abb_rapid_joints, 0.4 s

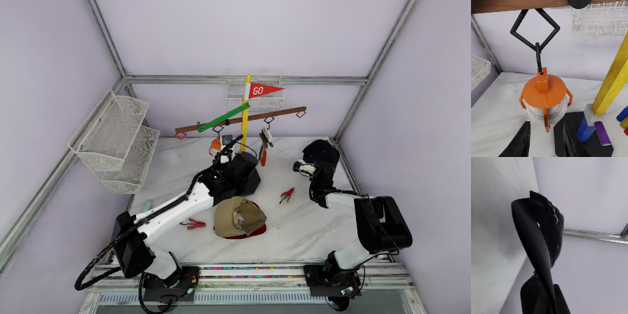R joints 5 91 37 34 27 -82, 435 -340 147, 88 -38 -30, 28 -9 95, 4. L joints -50 84 78 -30 -59 -28, 349 107 317, 92 23 -31, 21 -97 -8, 34. Camera -130 74 885, 64 -2 -77, -1 -100 1
T_ROB_R: MoveAbsJ [5.0,90.6,37.1,34.5,27.3,-81.9], vmax, fine, tool0;
T_ROB_R: g_MoveTo 3.9;
T_ROB_L: MoveAbsJ [-50.1,84.4,77.8,-29.8,-59.5,-27.8], vmax, fine, tool0;
T_ROB_L: g_MoveTo 34.2;

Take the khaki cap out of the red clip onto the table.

T_ROB_R: g_MoveTo 0.0;
T_ROB_L: MoveAbsJ [-50.4,83.8,79.7,-26.7,-61.8,-28.8], vmax, fine, tool0;
T_ROB_L: g_MoveTo 34.4;
